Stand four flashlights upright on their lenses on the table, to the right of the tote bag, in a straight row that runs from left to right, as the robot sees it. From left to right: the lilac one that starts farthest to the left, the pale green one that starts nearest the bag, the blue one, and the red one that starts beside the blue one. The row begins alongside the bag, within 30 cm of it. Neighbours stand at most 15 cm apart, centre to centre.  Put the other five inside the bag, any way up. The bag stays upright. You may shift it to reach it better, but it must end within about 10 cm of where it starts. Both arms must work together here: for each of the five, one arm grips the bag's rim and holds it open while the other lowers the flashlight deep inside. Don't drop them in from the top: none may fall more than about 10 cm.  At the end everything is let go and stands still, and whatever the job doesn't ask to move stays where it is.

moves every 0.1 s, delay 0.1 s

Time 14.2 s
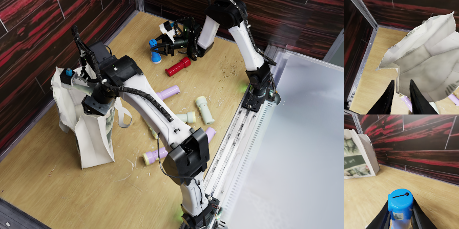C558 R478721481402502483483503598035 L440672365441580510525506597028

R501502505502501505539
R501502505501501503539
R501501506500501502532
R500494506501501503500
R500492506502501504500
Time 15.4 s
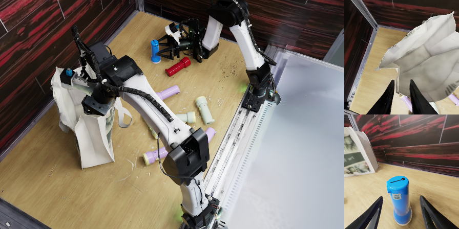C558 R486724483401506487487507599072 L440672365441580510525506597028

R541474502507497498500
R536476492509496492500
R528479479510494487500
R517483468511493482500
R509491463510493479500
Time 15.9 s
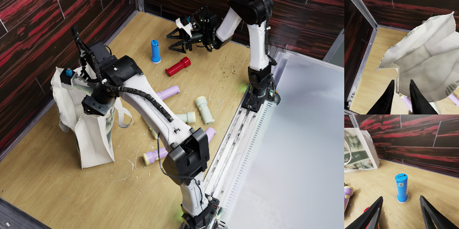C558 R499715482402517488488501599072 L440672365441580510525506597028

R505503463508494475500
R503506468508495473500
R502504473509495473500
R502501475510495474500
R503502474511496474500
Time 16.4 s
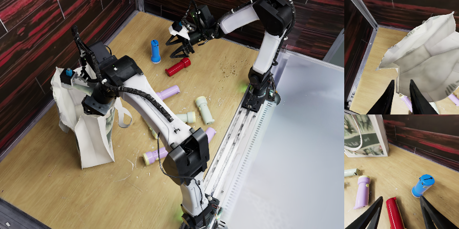C558 R499714466414547480476498597072 L440672365441580510525506597028

R503502474511496474500
R503502474512497475500
R502500476512497477500
R502502476512498477495
R501505476512498476495
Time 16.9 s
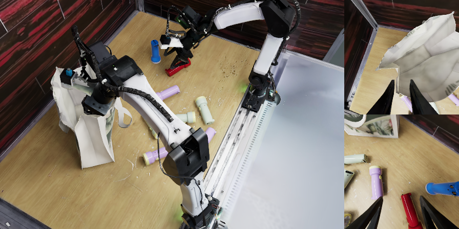C558 R499716451437574479465497594071 L440672365441580510525506597028

R499507475512499476500
R499506475511500476500
R499503476511501476500
R498501478510501477500
R499500488508503484500
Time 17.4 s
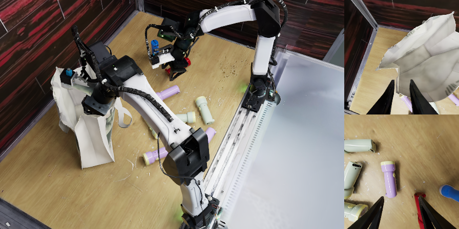C558 R497719437466593486455497589067 L440672365441580510525506597028

R501502490507503485500
R502502490507502485500
R496501489506502486500
R496503490506501489500
R499504494505501491500
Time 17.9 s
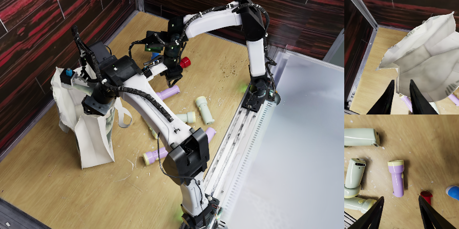C558 R497721430487599494452499588067 L440672365441580510525506597028

R500505499504501493500
R497504499504501495500
R494504498503501496500
R493503497503501497500
R493503497503501497500
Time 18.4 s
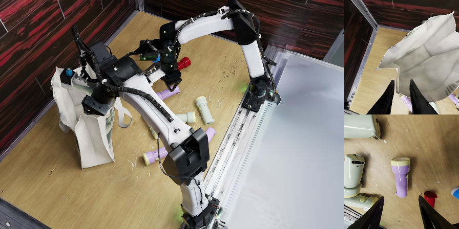C558 R498725428499600498450501587067 L440672365441580510525506597028

R494501499
R494499500
R493497501
R492497501500502503500
R492497501500502503500
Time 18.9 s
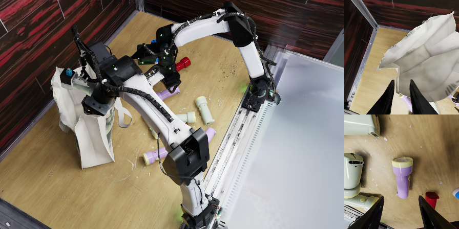C558 R498726427503600500449501586067 L440672365441580510525506597028

R492497501500502503500
R492497501500502503500
R492497501500502503500
R492497501500502503500
R492497501500502503500
R492498501500502503500
R493499501
R495500500
R496501500
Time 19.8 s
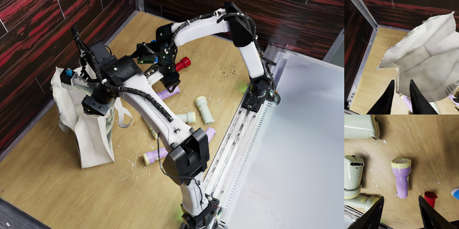C558 R497725427502600500450501587067 L440672365441580510525506597028

R496500500
R496500500
R496500500
R496500501
R496501501
R496500500
R496500500
R496500500
R496500500
R496501500
R497501500
R497501501
R497516500500499501500 L499508497498499495500
R497531499500498501500 L497517494497498490500
R499534499 L497518495498499490500
R500538499 L492525498499499491500
R497537499 L491530502499500492500
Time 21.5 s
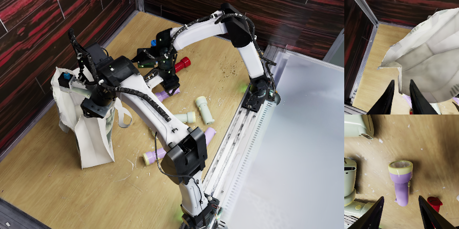C558 R497732427502600500451501587067 L439674363444583508524507597028

R496534499500498502500 L490532505499500494500
R496532499 L488530508500501496500
R497522499500498502460 L489522509501501498472
R497512499500498502460 L490514509501501498472
R499506499500498502460 L492509508501501499490
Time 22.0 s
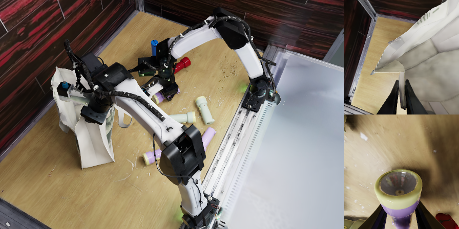C558 R497742428502600501451500587042 L438681362448585506523507597007

R500505499500498501466 L493508508
R501505499500498501466 L493508507
R501505499500498501466 L493508507
R499490499501495503490 L493508507
R498475500502492505490 L493508507
R498473500502492505490 L493508507
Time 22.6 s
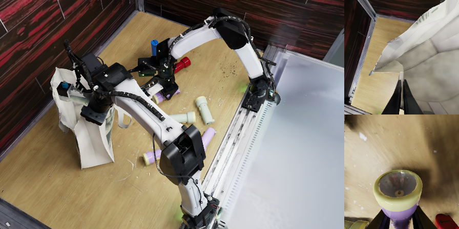C558 R496743428502600501450500587035 L438681362448585506523507597003

R494460501503490509490 L493508507
R491448501504489512490 L494508507
R489440502505487513490 L496507506
R488437503506486514490 L498506504
R489439504507485513490 L499506504
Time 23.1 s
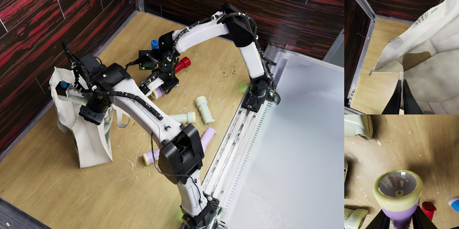C558 R494731428493600505442492581035 L436682363448585506523507597003

R492442505508485512490 L499506504
R496457503506489509490 L499506504
R496456503506489509490 L499506504
R496452504506488510490 L499506504
R493444504507487512490 L499506503
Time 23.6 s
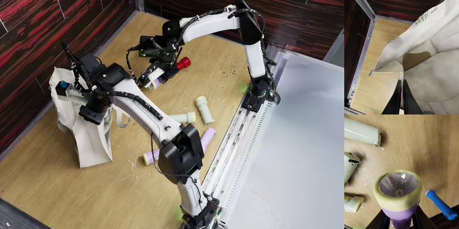C558 R491716429482598510433481571035 L436682363448585506523507597003

R494450503505489512490 L499506503
R494448503505489512490 L499506503
R495449503506488511490 L499506503
R493444503507487512490 L500506503
R496452503506489511490 L500506503
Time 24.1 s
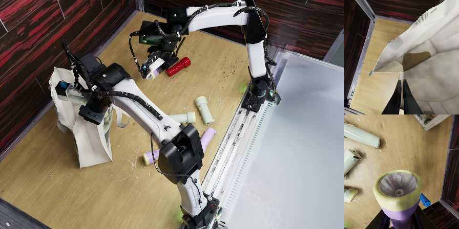C558 R488702431471595513427469561035 L436682363448585506523507597003

R497450503506489511490 L501500505501502498498
R497448503506488512490 L502495508501504498498
R494441503507487513490 L504489509500505498498
R496451503505490512490 L506488506500505498498
R497451504506490511490 L511488509500509499498
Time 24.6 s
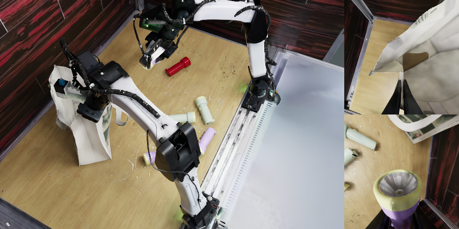C558 R484686431459590514424458549035 L435682365449586508526506596003

R497452504507489511490 L515488512500512500498
R494444504507487513490 L517486517500516500498
R495457503506490510490 L516486516500514500498
R495461504506490509490 L517487521501517500498
R493464505507489508490 L516489524501518501498
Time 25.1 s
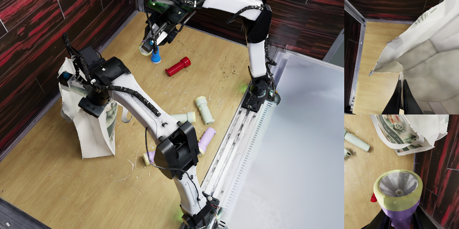C558 R483669432445583514425445536035 L438681370452587514538506592003

R492468505506490507490 L515490522501517501498
R494478505504493505490 L516490529502520502498
R498490503502496502490 L517489535502523502498
R499498501 L518489542502526502498
R498498500 L519490546502528502498
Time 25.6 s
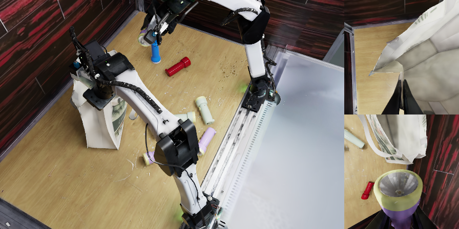C558 R481660433441579514425439527035 L442681379457587523557506582003

R497495500500498503490 L520491546502528502498
R496494500500498504490 L520491541502526501498
R496494500500499504490 L517490532502521501498
R496494500500499504490 L516493525502517501498
R496492500500499505490 L516496519501514500498
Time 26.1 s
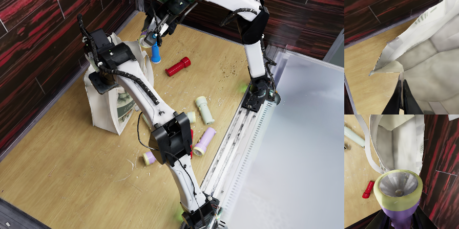C558 R482662433442580514424441526035 L446682395465587536578506562003

R496492500500499505490 L515497518501513500498
R496491500500499505490 L514498518502512500498
R495489500499499505490 L514499515502510499498
R495489500499499506490 L513501511501508499498
R495489500500499506490 L512504510501506498498
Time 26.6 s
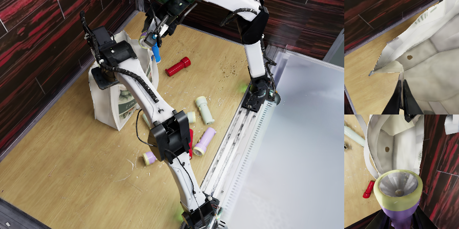C558 R482662433443581514424441526035 L448682400468586540584507553003

R496491500500499505490 L512507510501506498498
R495491500500499505490 L511509509501505498498
R495490500500499505490 L512510507501505498498
R495490500499499505490 L513509505500504497498
R495490500499499505490 L512509505499504496498
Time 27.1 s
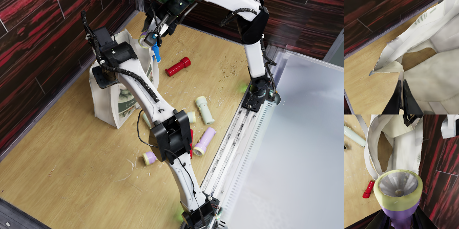C558 R482662433443581514424441526035 L448682401467585542586508551003

R496491500500499505490 L512509505499504496498
R496492500500499505490 L512509505499504496498
R496492500500499505490 L512509505499504496498
R495491500500499505490 L512509505499504496498
R495489500499499506490 L513509505499504496498
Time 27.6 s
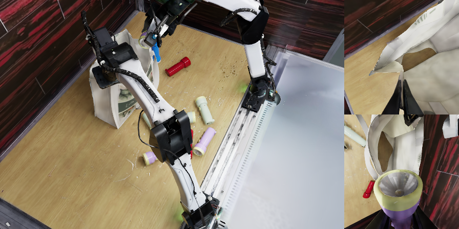C558 R482662433443581514423441526035 L448682402467584543586508551003

R495488500499499506490 L512509504499503496498
R495488500499499506490 L512509504499503496498
R495488500500499506490 L512509503498503496498
R495489500499499506490 L512509503498503496498
R495488500499499506490 L513509503498503496498
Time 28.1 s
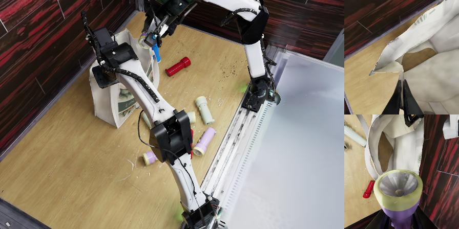C558 R482662433443581514423441526035 L448682402467584543586508550003

R495488500499499506490 L512509502498503495498
R495488500499499506490 L512509502498502495498
R495488500499499506490 L512509502498502495498
R495488500500499506490 L512509502498502495498
R495489500500499506490 L512509502498503496498
R496489500500499505490 L512509502498503496498
R498490501500499504490 L512509502498502496498
R499491501500500504490 L512509501498502496498
R499493501500500503490 L511509501498502495498
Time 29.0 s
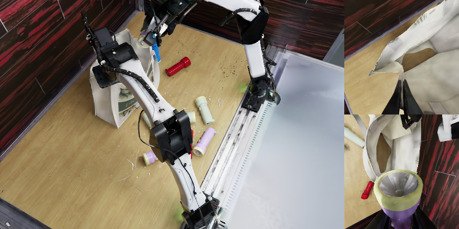C558 R481661433441580514424440526035 L448682402467584544586508550003

R499494500500500503490 L511509501498502495498
R499494500500500503490 L511509501498502496498
R499494501500500503490 L511509501498502496498
R499494501500500503490 L511509501498502495498
R491496496494494504490 L511509501498502495498
R482497492489488505490 L511509500498502495498
R475500489485483506490 L511509500498502496498
R469503485483479507490 L511509501498502496498
R466507480483476507490 L511509500498502495498
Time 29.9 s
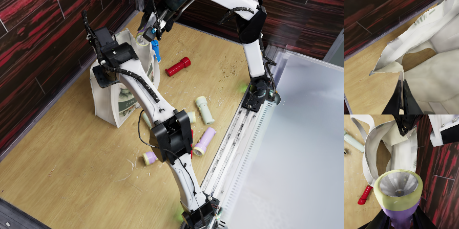C558 R478661433438579501424440525035 L448682403467584544586508550003

R465508478483475508490 L511509500498502495498
R464510478483474510490 L511509500498502495498
R464512479483474510490 L511509500498502495498
R467521483485478507490 L511509500498502495498
R469531485488482503490 L511509500498502495498
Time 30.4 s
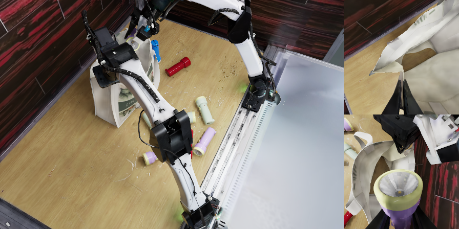C558 R466668429438572471422440518035 L448682403467584544586508550003

R473533488491485501490 L511509500498502496498
R480535491495491498490 L511508500498502496498
R485537495499495495490 L510509500498502496498
R492524497500498497490 L510508500497502496498
R495528498503500494490 L510508500497502496498
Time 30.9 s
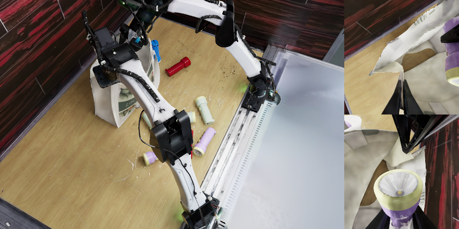C558 R457682428445573459418445513035 L448682403467584544587508550003

R496534499505502491490 L510508500497502496498
R497546500508503488490 L510508500497502496498
R499555499510504484490 L510508500497502496498
R503546498509504486490 L509509499497502496498
R505545499510505485490 L509508499497502496498
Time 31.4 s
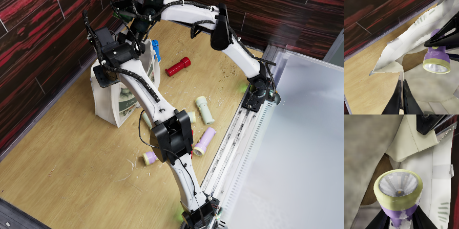C558 R455695429451581466413452511035 L449682403468584544587508549003

R506545502511506485490 L509509499497502495498
R507543503511506486490 L509508499497501496498
R508548503513508485490 L509508499497501496498
R509547504514509485490 L508508499497501496498
R509543504513508486490 L508508499497501496498
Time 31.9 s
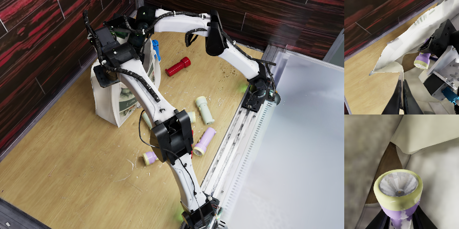C558 R455709429461590481408463511035 L449682403468584544587507549003

R510543506513509486490 L508508498497501496498
R510538508513510488490 L508508498497501496498
R509530509512510491490 L508508498497501496498
R509524507510509493490 L508508498497501496498
R508524507509509494490 L507509498497501496498
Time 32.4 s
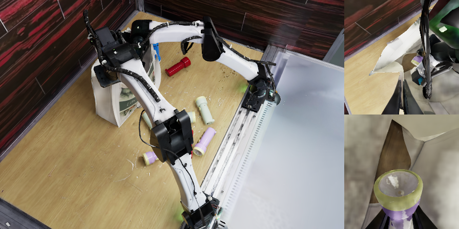C558 R457721431471596498405472515035 L449682403468584544587507549003

R507521507509508495490 L507508498497501496498
R505518506508508496490 L507508498498501496498
R504517505508508497490 L506507498498501496498
R505518505507507497490 L506508498498501496498
R506520505507507496490 L507508498497501496498
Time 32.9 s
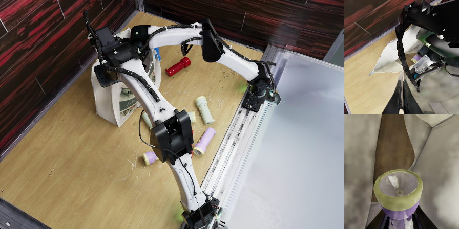C558 R458725434474596509406472521035 L449682403468584545587507549003

R506516504506506497490 L507508498497501496498
R504511502504504498490 L506508498497501496498
R504511501503503497490 L506507498498501496498
R504508500502502497490 L506507498498501496498
R504507499501501498490 L506507498498501496498
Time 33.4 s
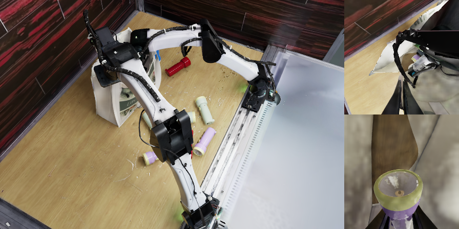C558 R458727435475596514407472524035 L449682403468584545587507549003

R504507498 L506507498498501496498
R504507498 L506508498498501496498
R504507498501501497490 L506507498498501497498
R505506499501501497490 L506508498497501496498
R505506498501500497490 L506508497497501496498
